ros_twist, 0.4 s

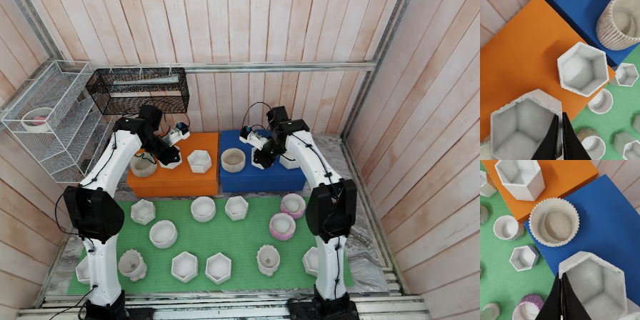R 461 -129 185, 28 45 -85, 84 -54 -1, 4. L 477 161 186, 28 -33 -90, -72 -70 3, 4. Camera -120 -64 885, 64 -1 -77, -3 -100 -1

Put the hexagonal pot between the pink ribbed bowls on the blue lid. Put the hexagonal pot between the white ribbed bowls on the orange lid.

right_twist: {linear: {x: 0.015, y: 0.001, z: -0.039}, angular: {x: -0.01, y: 0.01, z: -0.05}}
right_gripper: {position: 0.000}
left_twist: {linear: {x: -0.002, y: 0.000, z: -0.056}, angular: {x: -0.01, y: 0.01, z: -0.01}}
left_gripper: {position: 0.000}
